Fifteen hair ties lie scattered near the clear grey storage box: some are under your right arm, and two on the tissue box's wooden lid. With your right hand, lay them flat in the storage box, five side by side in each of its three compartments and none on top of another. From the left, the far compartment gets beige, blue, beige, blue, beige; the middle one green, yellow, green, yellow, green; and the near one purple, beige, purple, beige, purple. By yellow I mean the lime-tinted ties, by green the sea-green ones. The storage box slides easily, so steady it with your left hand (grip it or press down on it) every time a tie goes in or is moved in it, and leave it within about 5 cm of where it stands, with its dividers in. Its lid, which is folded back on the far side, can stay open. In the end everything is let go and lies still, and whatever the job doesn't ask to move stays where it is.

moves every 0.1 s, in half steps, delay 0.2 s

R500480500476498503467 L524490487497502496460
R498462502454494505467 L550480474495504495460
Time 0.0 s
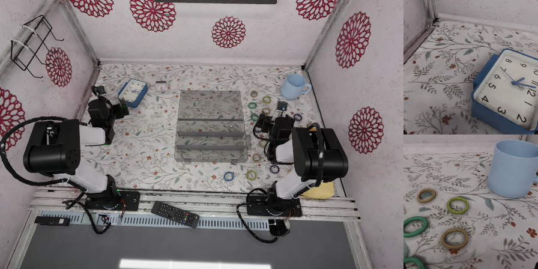C559 R582684388520531593598496480094 L406682401481535592598497521094

R498444511433492509482 L581470456483516477460
R496464509413490511500 L595468445470526459460
R493530495386488512500 L592488439452534444460
R491566483372486513500 L597504442443540438474
R488568482370486513500 L602526437436546433491
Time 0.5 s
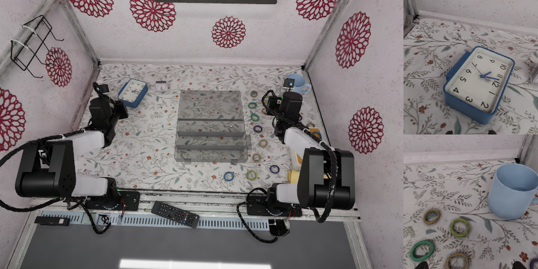C559 R583667396517547587598496483061 L417674396494540592599488512018

R486556478376486514500 L603538431434548432500
R485550474380486513500 L598532430435548431500
R486546470385488515500 L599522434439550428500
R488550472398488512500 L599518436441550428500
R489552465413490511500 L599514434443550428500
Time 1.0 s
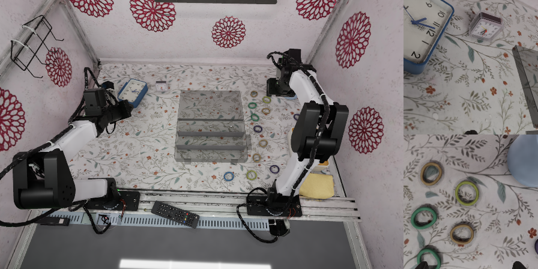C559 R583672408507591541600495493061 L433675387535561571588453496000

R488550451436492508500 L603512431445550427500
R490542449456496507500 L603508433447550427500
R491536453470496504500 L605510432452548430500
R495534473480496504500 L607512432456546431500
R495532483486496503500 L594504441469534447500
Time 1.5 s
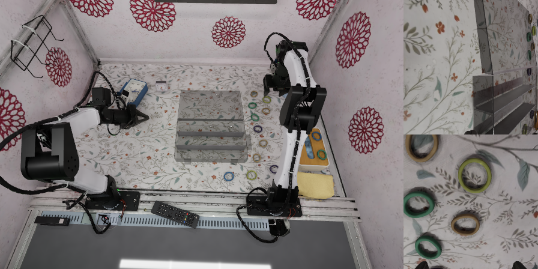C559 R582681411502600506600498498061 L449682378575557534561421499000

R497530484488498502500 L576498452480522461500
R495522485488498502500 L545490471491510475500
R495516487490498502500 L524488485495506483500
R496514489490498502500 L511486494496502489500
R496514489490498502500 L507490493494502491500
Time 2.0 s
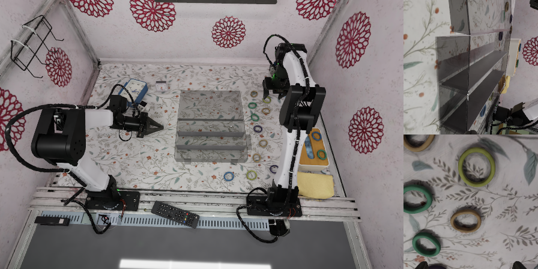C559 R582684409502600503600498499061 L463686369590541512541409503000

R496512491492498502500 L506492491494502491500
R498502492 L506492489495504493500
R499494494 L506496489495504493500
R500492498 L504498491495502497500
R500496498 L503500493
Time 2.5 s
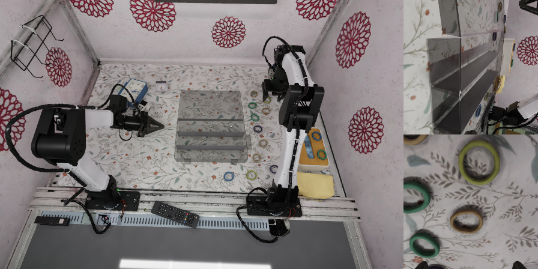C559 R582686408501600499600499499061 L464684369592538511538407503000

L501502494
L501504496
L501504496
hold
hold
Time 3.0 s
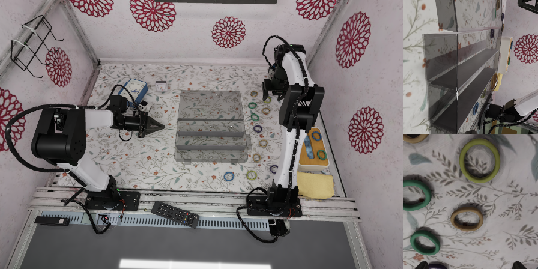C559 R582686408501600499600499500061 L464684369592537510537407504000

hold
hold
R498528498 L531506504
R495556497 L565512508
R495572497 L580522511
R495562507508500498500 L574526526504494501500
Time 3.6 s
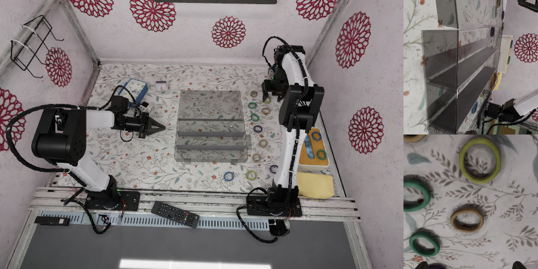C559 R582691407501600495600499500061 L469685366593537507536407506000

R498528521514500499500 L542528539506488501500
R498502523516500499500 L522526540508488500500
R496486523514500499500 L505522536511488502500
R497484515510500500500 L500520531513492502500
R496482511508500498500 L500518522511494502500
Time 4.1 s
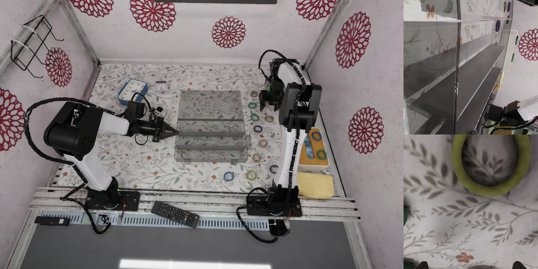C559 R582701406501600495600499499061 L479691366593537505536407508000

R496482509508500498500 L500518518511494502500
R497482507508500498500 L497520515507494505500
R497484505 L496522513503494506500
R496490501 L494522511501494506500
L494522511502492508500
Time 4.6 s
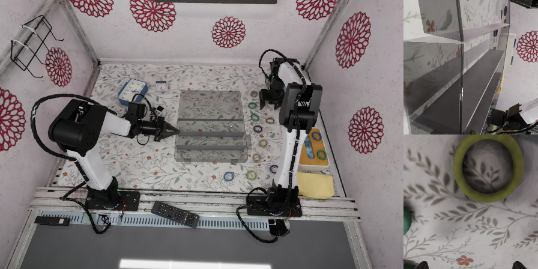C559 R582699407501600499600499500061 L479692368594534507534406504000

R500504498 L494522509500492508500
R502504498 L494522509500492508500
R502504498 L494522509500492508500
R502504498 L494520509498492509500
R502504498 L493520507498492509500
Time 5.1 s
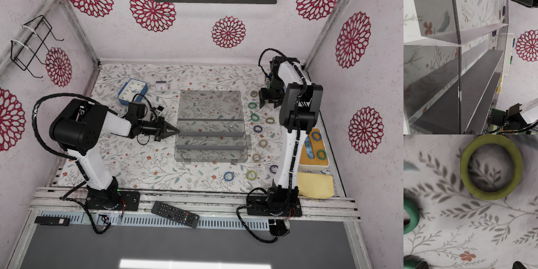C559 R581698407501600500600499500061 L479692369594534507533406502000

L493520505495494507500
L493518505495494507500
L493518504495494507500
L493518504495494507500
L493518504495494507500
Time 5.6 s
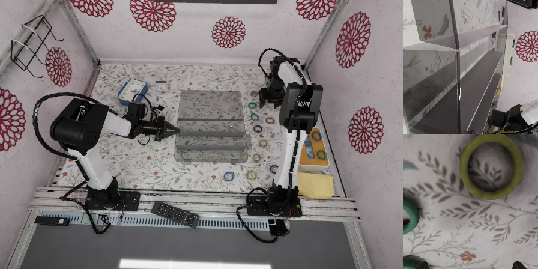C559 R581698407501600500600499500061 L480692369594533508533406502000

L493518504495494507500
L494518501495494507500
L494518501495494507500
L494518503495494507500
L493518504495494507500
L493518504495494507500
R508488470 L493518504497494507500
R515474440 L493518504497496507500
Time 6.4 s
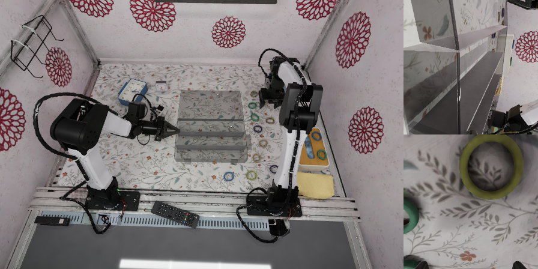C559 R581698407501600500600499500061 L480692369594533508533406502000

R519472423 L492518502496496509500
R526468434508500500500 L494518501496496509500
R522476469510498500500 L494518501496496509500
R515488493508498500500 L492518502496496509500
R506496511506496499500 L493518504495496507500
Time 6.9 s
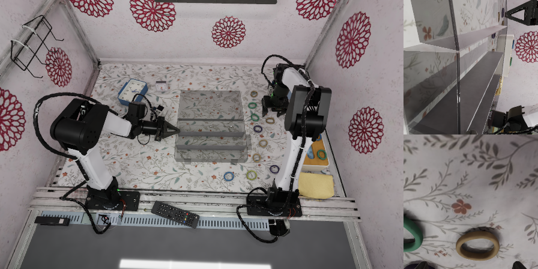C559 R583697393501600496600499498061 L480692369594533508533406502000

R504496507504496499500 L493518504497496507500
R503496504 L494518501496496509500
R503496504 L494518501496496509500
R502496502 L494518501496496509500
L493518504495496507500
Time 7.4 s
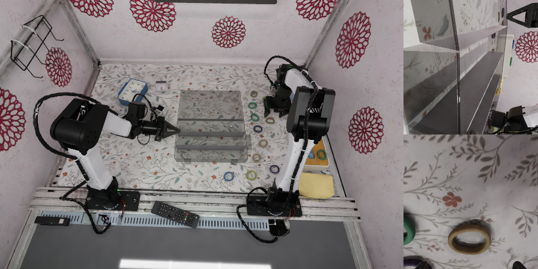C559 R584696393501600498600499498061 L480692369594533508533406502000

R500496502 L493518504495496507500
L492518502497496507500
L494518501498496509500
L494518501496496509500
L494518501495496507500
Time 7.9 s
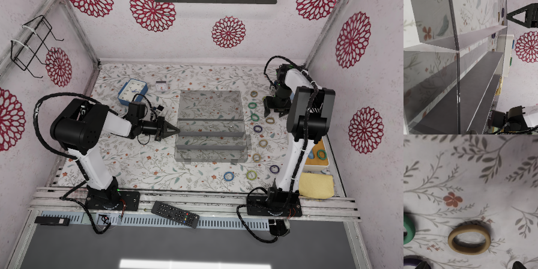C559 R584696393501600498600499500061 L480692369594533508533406502000

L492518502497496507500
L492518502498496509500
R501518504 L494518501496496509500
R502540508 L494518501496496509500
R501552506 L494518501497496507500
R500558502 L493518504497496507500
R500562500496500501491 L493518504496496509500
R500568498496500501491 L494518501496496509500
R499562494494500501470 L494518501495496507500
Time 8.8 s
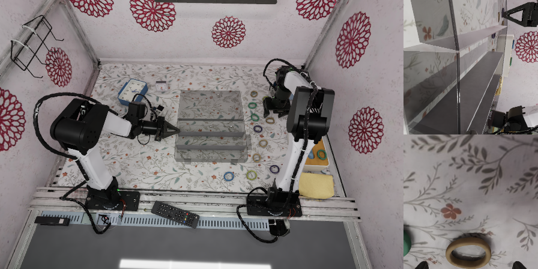C559 R584699395501600501600499500059 L480692369594533508533406502000

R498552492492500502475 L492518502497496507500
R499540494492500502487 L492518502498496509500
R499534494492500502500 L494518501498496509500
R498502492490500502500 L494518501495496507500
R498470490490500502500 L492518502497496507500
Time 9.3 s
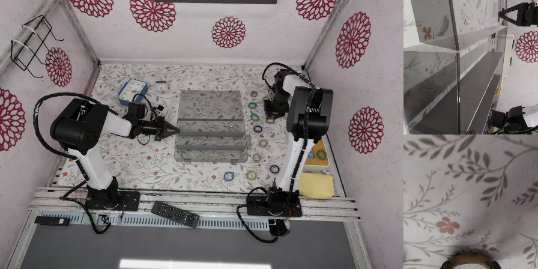C559 R584703395501600503600499500028 L480692369594533508533406502000

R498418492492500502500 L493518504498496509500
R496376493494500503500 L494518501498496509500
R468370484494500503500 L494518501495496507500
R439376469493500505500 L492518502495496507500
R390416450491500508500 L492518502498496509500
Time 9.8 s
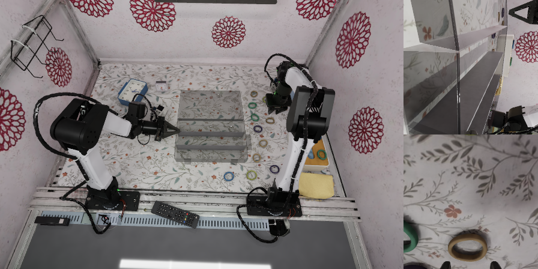C559 R584689398501600503600499500028 L480692369594533508533406502000

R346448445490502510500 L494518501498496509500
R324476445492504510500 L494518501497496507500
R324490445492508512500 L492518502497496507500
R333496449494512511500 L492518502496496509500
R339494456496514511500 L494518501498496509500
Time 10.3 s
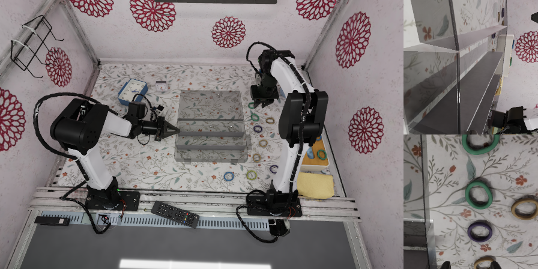C559 R556679391498600501600502506028 L480692369594533508533406502000

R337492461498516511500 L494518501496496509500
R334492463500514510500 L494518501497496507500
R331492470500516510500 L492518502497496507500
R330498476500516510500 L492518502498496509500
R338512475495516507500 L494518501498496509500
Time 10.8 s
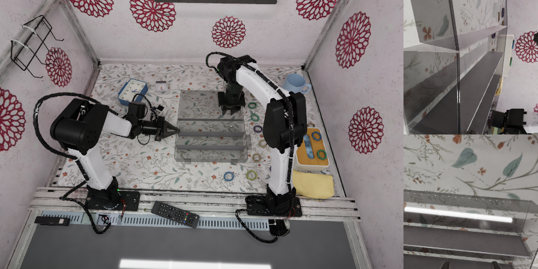C559 R526677383493600500600507506028 L480692369594533508533406502000

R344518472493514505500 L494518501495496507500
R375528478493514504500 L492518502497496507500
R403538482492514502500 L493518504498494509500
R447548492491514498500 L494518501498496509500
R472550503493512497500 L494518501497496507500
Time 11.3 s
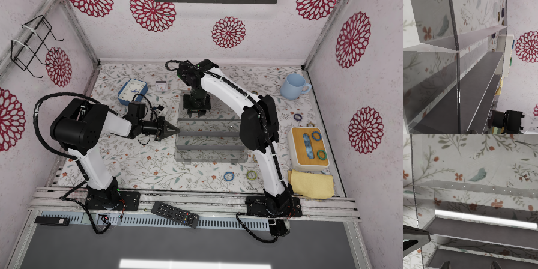C559 R494678378486599502599514505028 L480692369594533508533406502000

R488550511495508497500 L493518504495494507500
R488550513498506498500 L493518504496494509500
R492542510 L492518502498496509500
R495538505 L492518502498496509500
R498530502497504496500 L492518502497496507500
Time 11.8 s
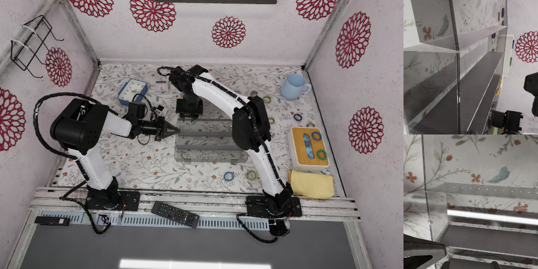C559 R489683378486599500599514502028 L480692369594533508533406502000

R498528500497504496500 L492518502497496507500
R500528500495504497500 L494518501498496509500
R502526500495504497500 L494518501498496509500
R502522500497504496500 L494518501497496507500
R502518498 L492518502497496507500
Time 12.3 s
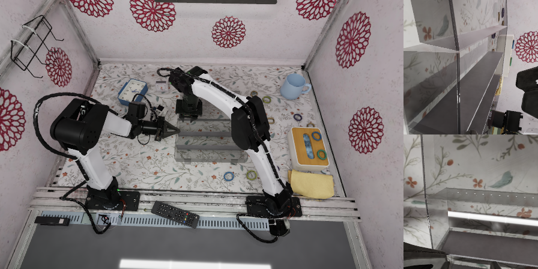C559 R488685379486599500599514501028 L480692369594533508533406502000

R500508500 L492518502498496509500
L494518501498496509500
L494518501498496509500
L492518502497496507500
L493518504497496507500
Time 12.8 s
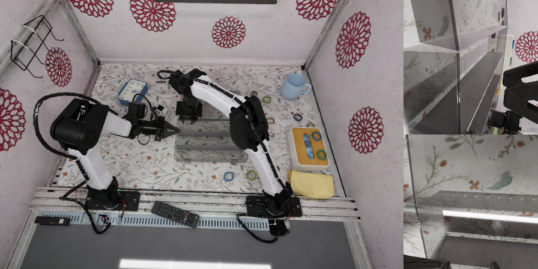C559 R488688378487599499599513499028 L480692369594533508533406502000

R521490504500500498532 L492518502498496509500
R542482506500498498532 L494518501498496509500
R588482511499498496518 L494518501498496509500
R628476518 L494518501497496507500
R652460525506496499500 L492518502497496507500
R653448533513494502500 L492518502497496507500
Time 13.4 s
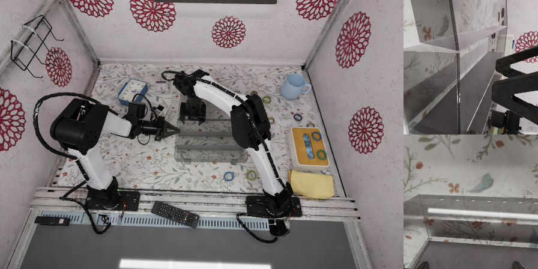C559 R496691379491599495600509497060 L480692369594533508533406502000

R647450532515490501500 L494518501498496509500
R648462526512488498500 L494518501498496509500
R649470524509486496500 L494518501498496509500
R651472523509486494500 L493518504497494507500
R653472523509486494500 L493518504497496507500
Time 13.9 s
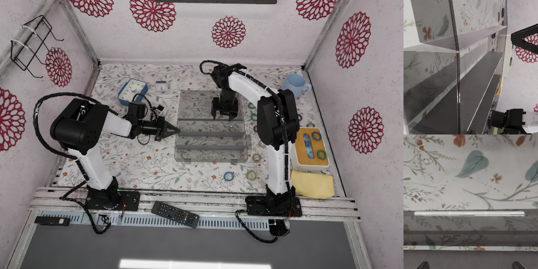C559 R528689384493600495600506493060 L480692369594533508533406502000

R653470521509484494500 L492518502495496507500
R653470519509484494500 L492518502496496509500
R654470517507484495500 L494518501498496509500
R644480515507484495500 L494518501496496509500
R634488516505484495500 L492518502495496507500
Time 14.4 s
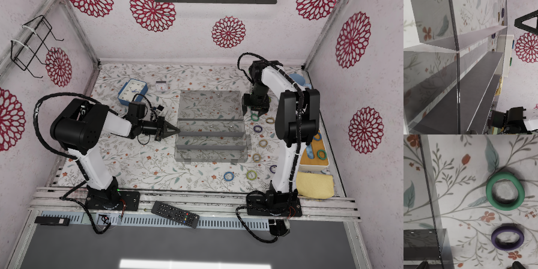C559 R561689390497600496600502493060 L480692369594533508533406502000

R591510517505484495500 L492518502497496507500
R555530520506484497500 L492518502496496509500
R519542515502484498500 L494518501498496509500
R502542510502488500500 L494518501496496509500
R502538508502492500500 L492518502495496507500
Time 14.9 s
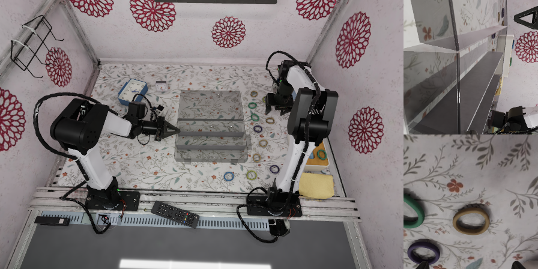C559 R583691392501600499600499495060 L480692369594533508533406502000

R500534508502494502500 L492518502497496507500
R500522508502494502500 L492518502498496509500
R499512504 L494518501496496509500
L494518501495496507500
L494518501498496509500
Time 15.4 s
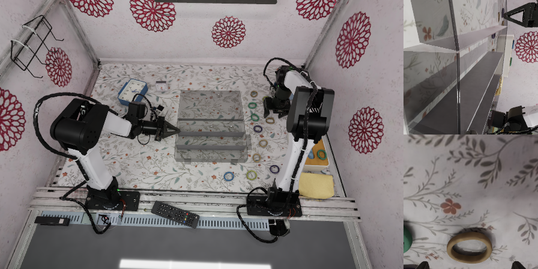C559 R584698394501600499600499497060 L480692369594533508533406502000

R497498496 L494518501498496509500
R497498496 L494518501495496507500
R497498496 L492518502497496507500
R497498496 L492518502498496509500
R500498498 L492518502498496509500
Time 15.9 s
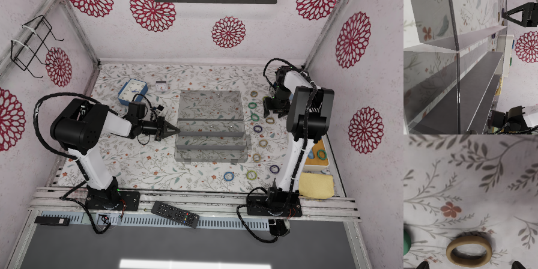C559 R584699394501600499600499499060 L480692369594533508533406502000

R500496500 L494518501496496509500
R500496500 L492518502495496507500
R498496500 L492518502497496507500
R498496500 L492518502498496509500
R500496500 L494518501496496509500
R500510502 L494518501495496507500
R499524506 L492518502497496507500
R499532506 L492518502498496509500
R499538506 L494518501496496509500
R499548506500500500492 L494518501496496509500
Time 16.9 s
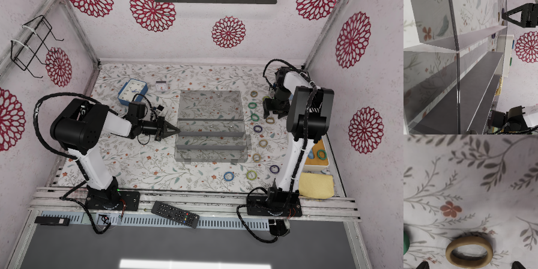C559 R584700394501600499600499500060 L480692369594533508533406502000

R499554504500500500492 L494518501495496507500
R499544506500500500470 L492518502495496507500
R499530506500500500474 L492518502498496509500
R499524504498502500486 L494518501496496509500
R499524504498502500489 L494518501496496509500
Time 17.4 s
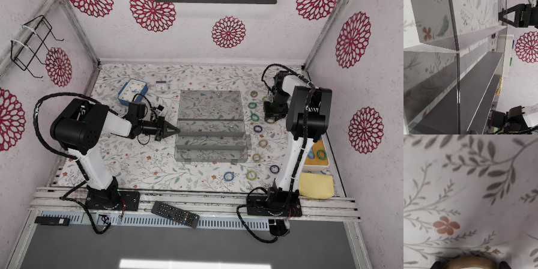C559 R584705394501600499600499500040 L480692369594533508533406502000

R499524504498500500489 L492518502497496507500
R499524504498500500489 L492518502497496507500
R499524504 L492518502496496509500
R499524504 L494518501495496507500
R499524504 L494518501495496507500
R499524504 L494518501498496509500
R499524504 L494518501498496509500
R499524504 L492518502495496507500
R499524504 L492518502495496507500
R499524504 L492518502496496509500
R499524504 L494518501496496509500
R499492504 L494518501495496507500
R499460504 L494518501497496507500
R499408504 L492518502498496509500
R498358502 L492518502495496507500
R472348491500500502490 L492518502497496507500
R444356472499500504490 L494518501498496509500
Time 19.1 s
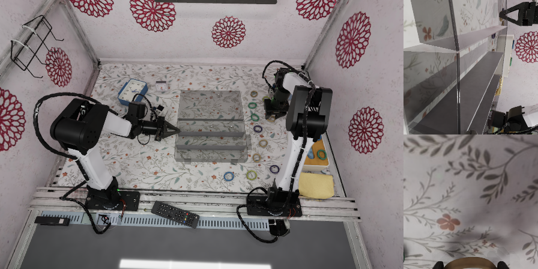C559 R584700396501600499600499500038 L480692369594533508533406502000

R390394450495500507490 L494518501498496509500
R351420446496502509490 L494518501497496507500
R328444446498504509490 L492518502495496507500
R328460446500508510490 L492518502495496507500
R335468449500512510490 L494518501498496509500
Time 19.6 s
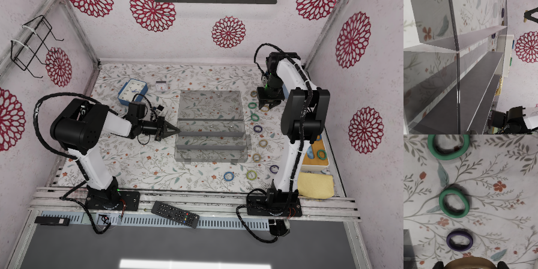C559 R568682394499600499600501503038 L480692369594533508533406502000

R340470454502514510490 L494518501496496509500
R339468460504514511490 L494518501495496507500
R338468463506514511490 L492518502495496507500
R335466469508514511490 L492518502495496507500
R332472476506514511490 L494518501495496507500
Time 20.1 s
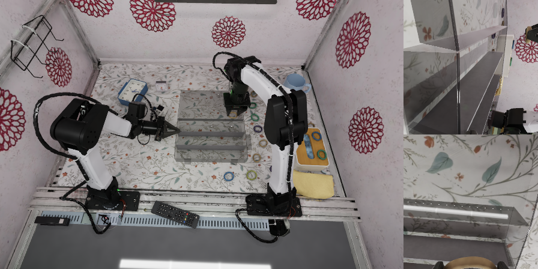C559 R530681383494600496600506505038 L480692369594533508533406502000

R337484477504514509490 L494518501496496509500
R344492472500514508490 L494518501495496507500
R377502477499514504490 L494518501495496507500
R405510484498514502490 L494518501495496507500
R452518495498514500490 L494518501496496509500
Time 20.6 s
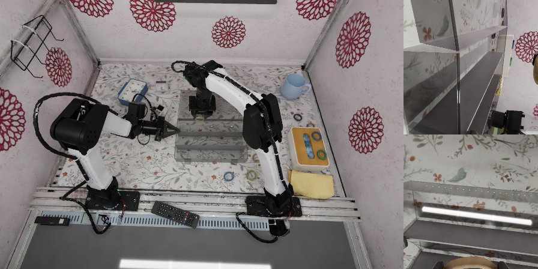C559 R498680379488599500599512505038 L480692369594533508533406502000

R478522504498512500490 L494518501496496509500
R492522512500508500490 L492518502495496507500
R493524514502506502490 L492518502497496507500
R496518511 L492518502497496507500
R499510506 L494518501496496509500
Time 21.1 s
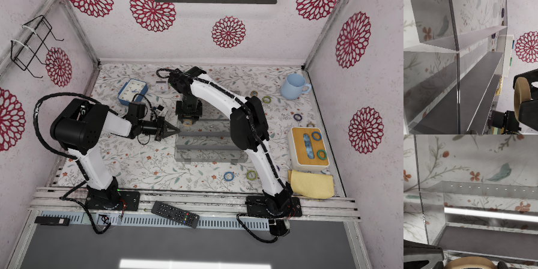C559 R488686377488599498599512502038 L480692369594533508533406502000

R499500506 L494518501496496509500
R501496506 L494518501495496507500
R503496504 L492518502497496507500
R503496504 L492518502497496507500
R502496502 L494518501497496507500
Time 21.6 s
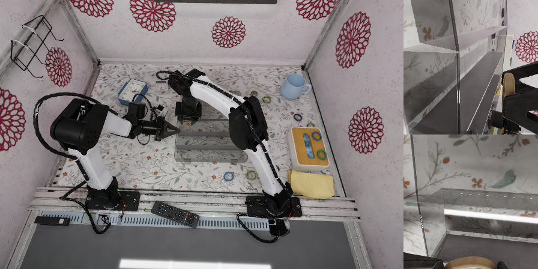C559 R488688378487599498599513501038 L480692369594533508533406502000

R502496502 L494518501495496507500
R502496502 L494518501495496507500
R502498502 L494518501496496509500
R502498502 L494518501498496509500
R502498502 L492518502497496507500
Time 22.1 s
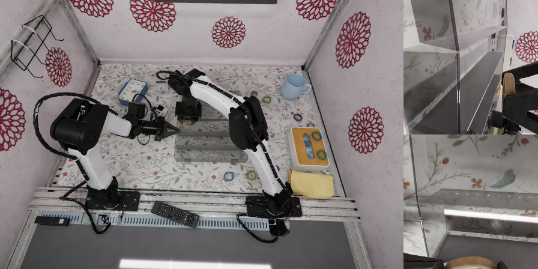C559 R488688378487599498599513500038 L480692369594533508533406502000

R502498502 L492518502495496507500
L492518502495496507500
L494518501498496509500
L494518501497496507500
R500496502 L494518501495496507500
R500496502 L492518502497496507500
R499518506 L494518501496496509500
R498538509 L494518501495496507500
R494558509 L494518501495496507500
R489566508 L492518502495496507500
R487562509 L494518501497496507500
R487558507 L494518501497496507500
R489548504 L494518501496496509500
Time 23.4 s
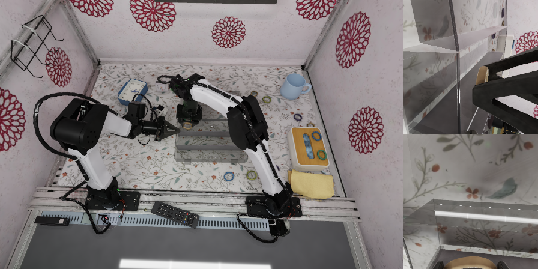C559 R488695378487599499599513499038 L480692369594533508533406502000

R490540502 L492518502495496507500
R494530499500498498514 L492518502495496507500
R496524499500500498508 L492518502497496507500
R495518497500500498505 L494518499495496507500
R497516496 L494518501495496507500
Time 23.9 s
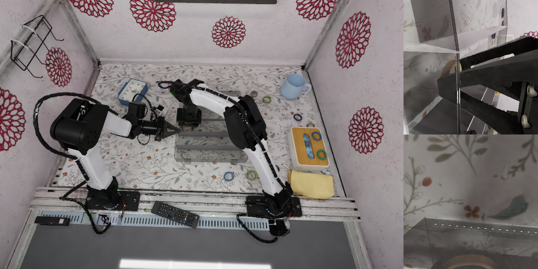C559 R487700380487599500599513499048 L480692369594533508533406502000

R501486496 L494518501495496507500
R506456497 L494518501495496507500
R515414491498498498514 L494518501497496507500
R520380486500498498514 L494518501495496507500
R546382454499498496508 L494518501495496507500
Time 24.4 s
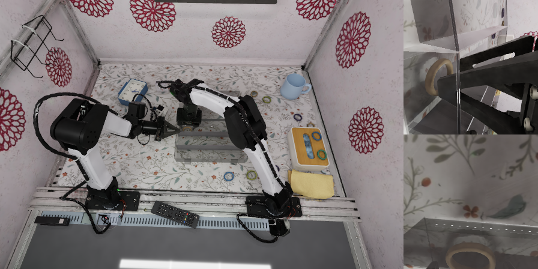C559 R488699379487599500599513499049 L480692369594533508533406502000

R569388425 L494518501495496507500
R591416390501498494500 L494518501495496507500
R596444375501498494500 L494518501495496507500
R593470372502498491500 L494518501497496507500
R584482376505498493500 L494518501495496507500
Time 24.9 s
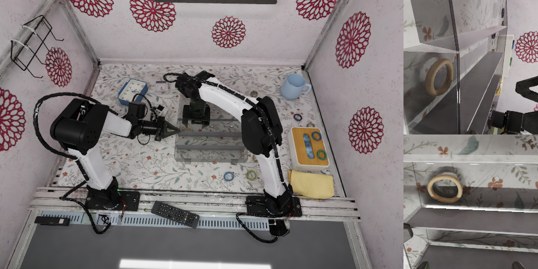C559 R499683368491600498600509498060 L480692369594533508533406502000

R576484379507498495500 L494518501495496507500
R578482381507500496500 L492518502495496507500
R579484385507500496500 L492518502495496507500
R578488389506500497500 L494518501495496507500
R564518410505502495500 L494518501497496507500
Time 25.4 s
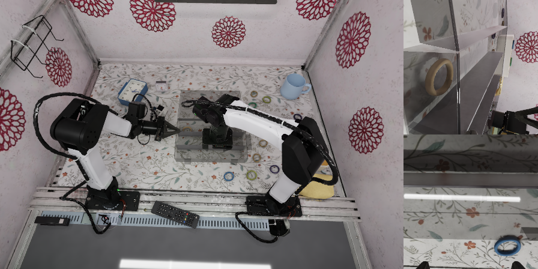C559 R519681341498600497600502500060 L480692369594533508533406502000

R553548426503502493500 L494518501495496507500
R530568457501502496500 L494518501495496507500
R509570484 L494518501495496507500
R489552504507502505500 L494518501497496507500
R482540510507500507500 L494518501495496507500
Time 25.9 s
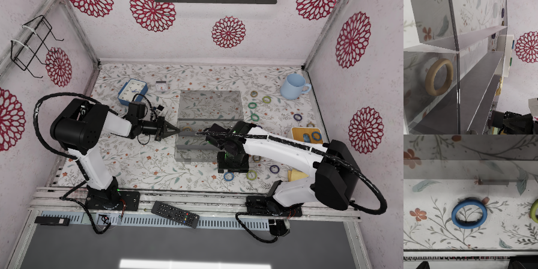C559 R531689323503600497600497500060 L480692369594533508533406502000

R482534510505500505500 L494518501495496507500
R485536509 L492518502495496507500
R491524506 L492518502495496507500
R493512504 L494518501495496507500
R494502501 L494518501495496507500
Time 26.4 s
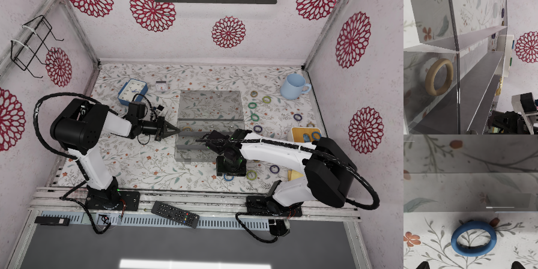C559 R530698324502600498600498499060 L480692369594533508533406502000

L494518501497496507500
L494518501497496507500
L494518501495496507500
L494518501495496507500
L494518501495496507500
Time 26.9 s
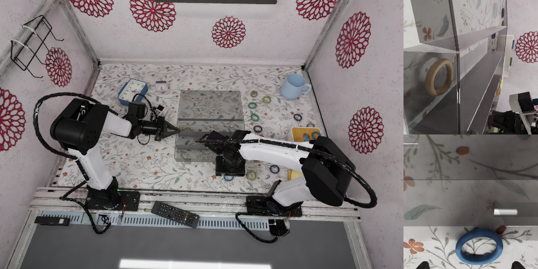C559 R529699325500600499600500499060 L480692369594533508533406502000

L494518501497496507500
L494518501497496507500
L492518502495496507500
L492518502496496509500
L494518501495496507500
R504512501 L494518501495496507500
R507524505 L494518501495496507500
R505530505 L494518501495496507500
R500530508 L494518501495496507500
